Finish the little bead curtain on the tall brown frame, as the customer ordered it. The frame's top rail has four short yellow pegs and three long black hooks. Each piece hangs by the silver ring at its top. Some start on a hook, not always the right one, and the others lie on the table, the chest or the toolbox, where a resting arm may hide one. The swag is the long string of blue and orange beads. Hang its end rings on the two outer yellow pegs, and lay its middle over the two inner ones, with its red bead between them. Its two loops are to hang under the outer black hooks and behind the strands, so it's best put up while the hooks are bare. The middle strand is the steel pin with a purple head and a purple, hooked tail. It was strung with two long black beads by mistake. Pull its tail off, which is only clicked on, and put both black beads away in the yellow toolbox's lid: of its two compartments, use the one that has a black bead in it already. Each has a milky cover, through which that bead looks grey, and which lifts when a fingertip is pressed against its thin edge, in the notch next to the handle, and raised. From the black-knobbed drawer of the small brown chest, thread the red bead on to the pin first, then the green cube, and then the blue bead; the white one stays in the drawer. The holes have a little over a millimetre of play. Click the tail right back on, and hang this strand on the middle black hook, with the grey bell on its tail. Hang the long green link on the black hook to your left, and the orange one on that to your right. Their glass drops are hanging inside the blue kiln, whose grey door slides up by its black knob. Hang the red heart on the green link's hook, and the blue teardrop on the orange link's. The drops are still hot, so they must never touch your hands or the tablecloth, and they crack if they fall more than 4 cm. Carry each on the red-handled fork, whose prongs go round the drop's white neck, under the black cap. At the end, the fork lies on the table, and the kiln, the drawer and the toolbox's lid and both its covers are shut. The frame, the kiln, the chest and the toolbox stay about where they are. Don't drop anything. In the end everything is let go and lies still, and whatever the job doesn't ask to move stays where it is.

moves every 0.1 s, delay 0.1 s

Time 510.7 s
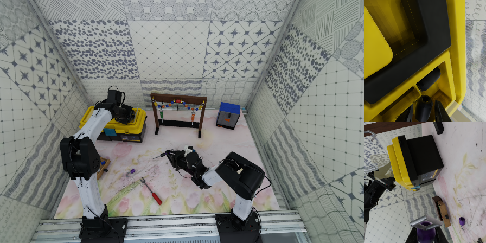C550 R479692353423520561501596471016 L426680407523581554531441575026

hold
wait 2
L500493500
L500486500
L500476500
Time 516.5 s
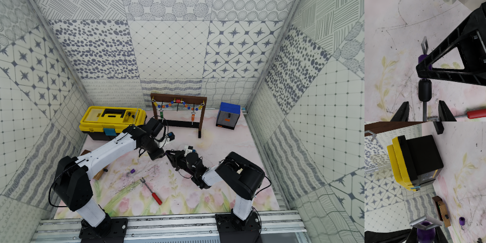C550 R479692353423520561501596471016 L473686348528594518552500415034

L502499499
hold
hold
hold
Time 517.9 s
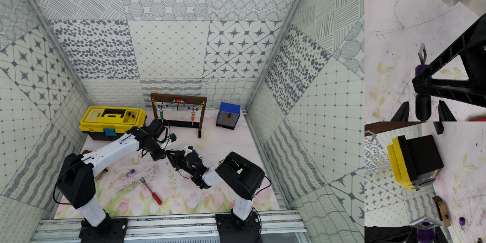C550 R479692353423520561501596471016 L475691349529594517552500414034

L501503500
L500502500
L500502499
L499502499499499501493
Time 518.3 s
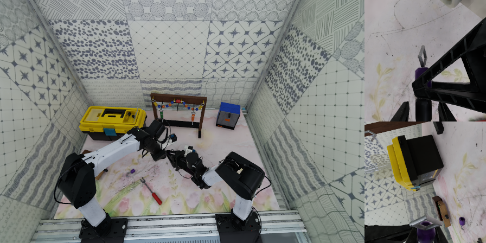C550 R479692353423520561501596471016 L476692349530594517552500414034

L499501499500499501493
L499501500500499501486
L499500500500499500486
L499500501500499500486
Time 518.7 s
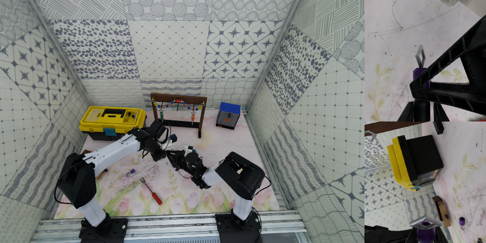C550 R479692353423520561501596471016 L476692349529594517551500414020

L499500500500499500489
L499500500499500500490
L499500500500500500494
L499500500500500500494
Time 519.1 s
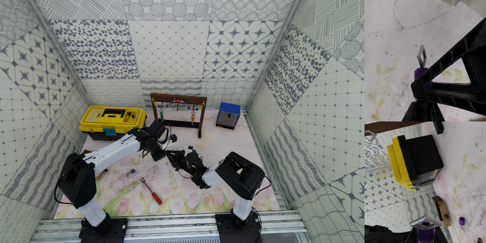C550 R479692353423520561501596471016 L476692349529594518552500414016

L499500500500500500494
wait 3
L495499498
L490499496
L486497493
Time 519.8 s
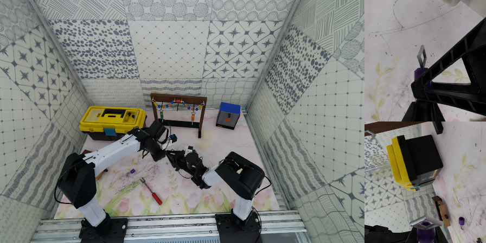C550 R479693353423520561502595470016 L476693349529594518552500414016

R500497501 L484494491
R500495502 L482492491
R500495502 L483492492
R500495502 L483492492
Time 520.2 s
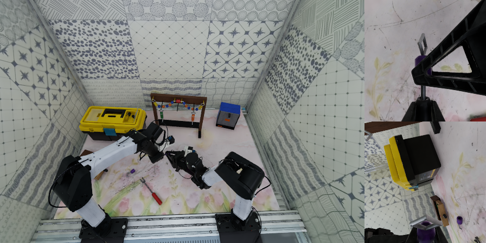C550 R479693353423521560503595470016 L472693347529594518552500415016

R500496502 L483492491
R500496502 L482492491
R500496502 L482492491
R500496501 L482493491
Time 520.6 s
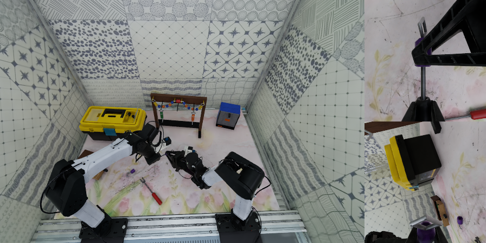C550 R479693353423521560502595470016 L468692344530594518552499415016

R500497501 L482493491
R500497501 L482493491
R500497501 L482494491
R500498501 L481494490
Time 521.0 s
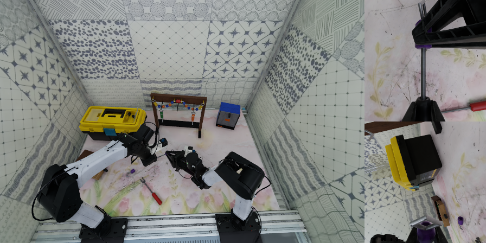C550 R479693353423520560502595470016 L464691342530594518552499415016

R500498501 L480494490
R500498500 L479493493499497500490
L479492496499494500490
L481489505498488498490
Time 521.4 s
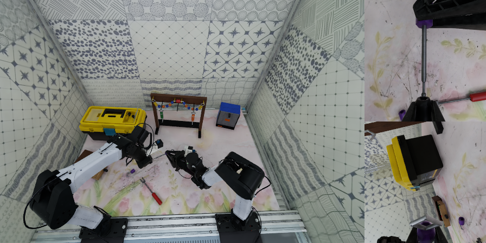C550 R479692353423520561501596471016 L459691339529594517554499416016

L483486512498483495490
L484484518498479493490
L486481521499476492490
L489478523500476491490
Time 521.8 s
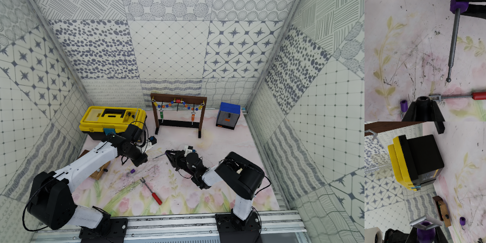C550 R479692353423519561501596471016 L452690342528594518567494426016

R500502500 L490477524500475491490
R500503500 L489478525499475491490
R500503499 L489479526499475491490
R500503499 L489481526498475492490
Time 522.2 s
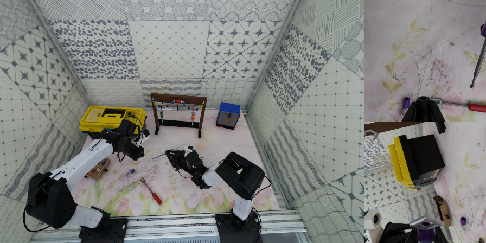C550 R479692353423519561501596471016 L448686348529593524582488445016

R500502500 L488483525498475492490
L488483525498474492490
L486483524498474492490
L486483525498474492490
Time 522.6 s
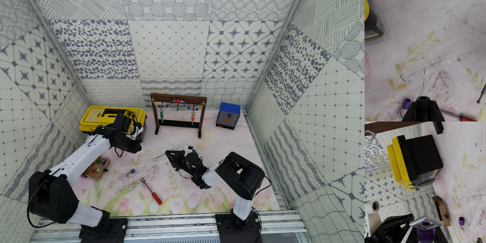C550 R479692353423520561502596471016 L443683355528592528593482467016

L486483525498474492490
L486484525498474492490
L486483524498474493490
L485484524497474493490
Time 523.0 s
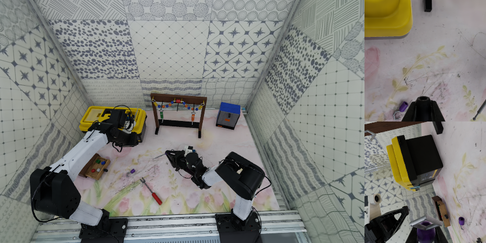C550 R479692353423520561502596471016 L439681361527591533596474492016

L484483525498474493490
L482484525498474494490
L482485524498473494490
L481485524497473494490
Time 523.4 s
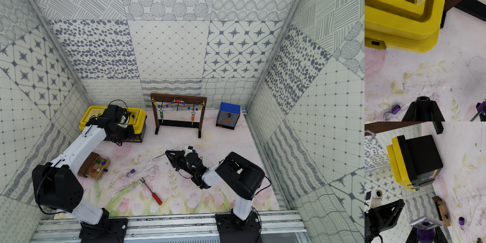C550 R479692353423520561502596471016 L435678367525590536593467516016

L481485524497473494490
L480485524497472495490
L480485523498472495490
L481486523497472495490
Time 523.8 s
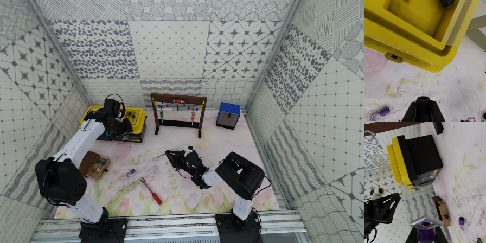C550 R479692353423520561502596471016 L431675374522589539584462540016

L480486523497472495490
L481487524497471495490
L481488523497471495490
L483489522497472495490
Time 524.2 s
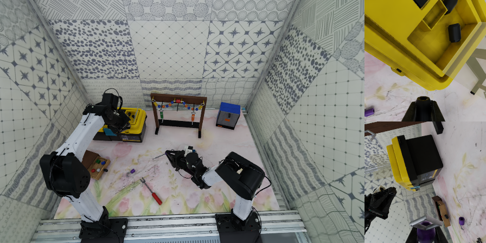C550 R479692353423520561502596471016 L427672381518589541568459560016

L484490522497472496490
L487491520497474496490
L489493519497475496490
L491494516497477497490
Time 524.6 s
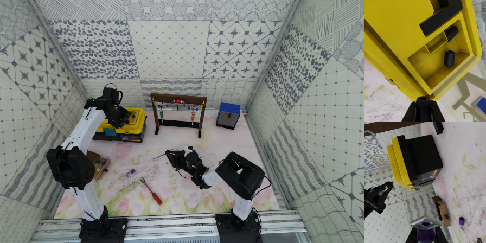C550 R479692353423520561502596471016 L424670388514590542549457576016

L494495515497478497490
L497496518496477497490
L499497520496476496490
L498499515497480498490
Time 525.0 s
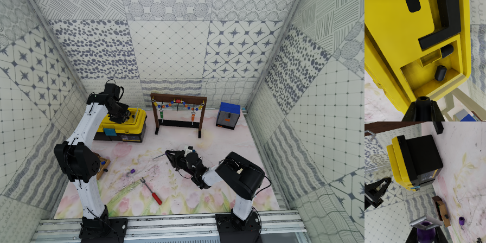C550 R479692353423520561502596471016 L423669395510590542529457585016

L500503509496482498490
L500503506496484499490
L500501509498486500490
L499504505498490501490
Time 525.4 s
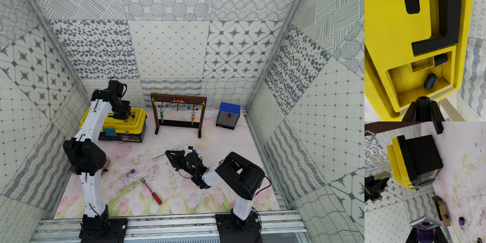C550 R479692353423520561502596471016 L424669399507591541512459590016

L498507501498493502490
L497508500499495502490
L497509500500497502490
L498509501500497502490
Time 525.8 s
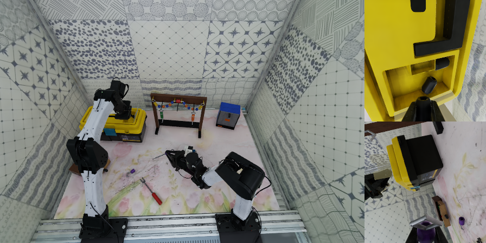C550 R479692353423520561502596471016 L424672400505592539506461592016

L498500503502498502490
L498490504504498502490
L497490503504499502490
L497490502504499503490
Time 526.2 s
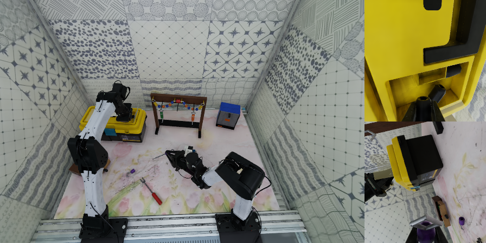C550 R479692353423520561502596471016 L424676400505593537505463593016

L497490502504499503490
L497490501503499503490
L498490501503499502490
L499490500
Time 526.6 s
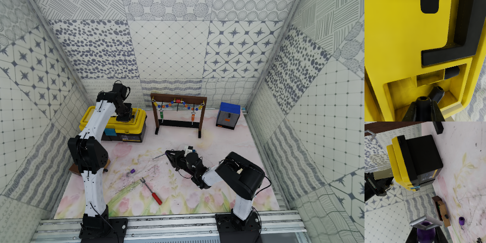C550 R479692353423520561502596471016 L424676400504593538505462592016

L499490500
L499491500
L500493500
L500497501
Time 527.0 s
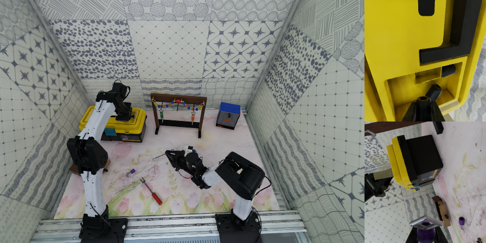C550 R479692353423520561502596471016 L424674400502592539505461592016

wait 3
L501503501
L501507502
L501511501
L501515500
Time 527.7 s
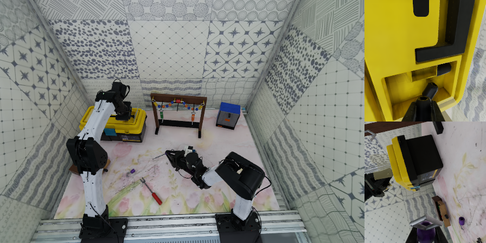C550 R479692353423520561502596471016 L424673401503591541505459591016

L501517498
L500514499
L500510499
L500509500
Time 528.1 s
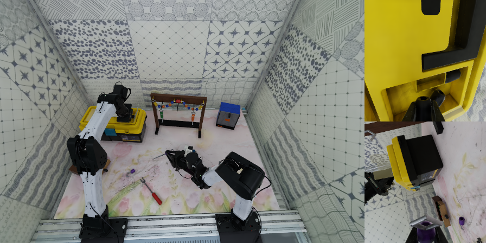C550 R479692353423520561502596471016 L424678401502592540505460592016

L500510499
L500511499
L500509498
L500506499
